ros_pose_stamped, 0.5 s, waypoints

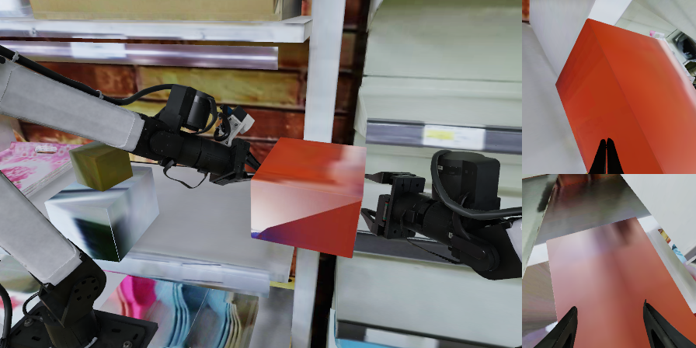R 285 -114 107, 77 59 -23, -30 2 -95, 59. L 301 87 118, 51 -73 -45, -48 -68 55, 0. Camera -269 -45 413, 87 21 -45, 23 -97 0
right_pose: {position: {x: 0.2847, y: -0.1144, z: 0.1075}, orientation: {x: -0.666, y: 0.414, z: -0.218, w: 0.582}}
right_gripper: {position: 0.0588}
left_pose: {position: {x: 0.3011, y: 0.0870, z: 0.1177}, orientation: {x: 0.844, y: -0.123, z: 0.357, w: 0.381}}
left_gripper: {position: 0.0000}

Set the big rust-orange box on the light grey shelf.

right_pose: {position: {x: 0.2766, y: -0.0212, z: 0.1223}, orientation: {x: -0.672, y: 0.366, z: -0.187, w: 0.616}}
right_gripper: {position: 0.0589}
left_pose: {position: {x: 0.2868, y: 0.1298, z: 0.1362}, orientation: {x: 0.827, y: -0.170, z: 0.325, w: 0.426}}
